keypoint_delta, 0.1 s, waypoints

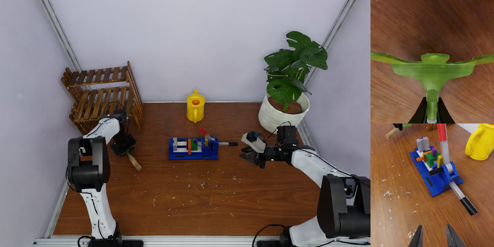R 232 755 444, -76 56 34, 42 1 91, 30. L -277 846 498, 2 100 2, 77 -3 63, 12. Camera 882, -1 78 63, 100 1 0

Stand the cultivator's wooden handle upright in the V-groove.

R501501501497499494500499502 L521471484513487545529494568
